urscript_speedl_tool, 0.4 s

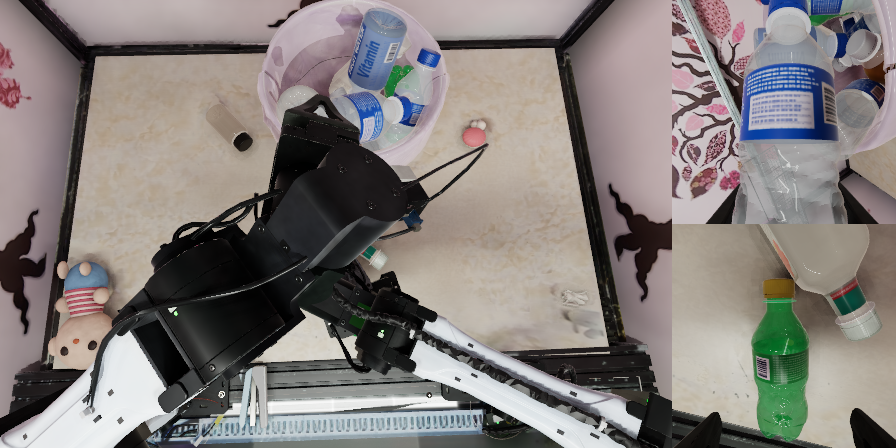R 41 652 14, -8 98 19, 94 0 34, 85. L -20 352 184, 5 45 89, -26 87 -42, 54. Camera 759, 1 98 22, 100 -1 0

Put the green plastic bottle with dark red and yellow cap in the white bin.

speedl(in_tool([0.000, 0.000, 0.000, 0.00, 0.00, 0.00]), a=5) # right
rq_move(18) # right
speedl(in_tool([0.016, -0.013, 0.031, 0.01, -0.01, -0.01]), a=5) # left
rq_move(218) # left
